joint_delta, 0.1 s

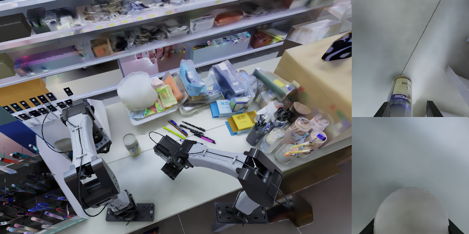R joints 58 92 60 -43 -2 5, 171 54 66, 12 24 -96, 80 -60 -5, 63. L joints 26 86 79 -84 0 -110, 224 340 167, -1 -1 -100, 69 72 -1, 43. Camera -127 13 908, 56 3 -83, 1 -100 -3

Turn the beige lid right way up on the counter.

R503402374683522477478 L500500500500500500498
